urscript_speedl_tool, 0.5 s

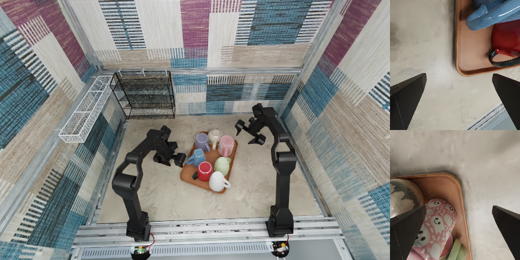R 273 809 593, -36 93 5, 80 34 -49, 81. L -128 813 421, 36 92 -15, 86 -38 -32, 80. Camera 897, -2 77 64, 100 2 0

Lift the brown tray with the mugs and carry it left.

speedl(in_tool([0.001, 0.000, 0.001, 0.00, 0.00, 0.00]), a=5) # right
rq_move(15) # right
speedl(in_tool([-0.001, 0.002, 0.002, 0.00, 0.00, 0.00]), a=5) # left
rq_move(18) # left
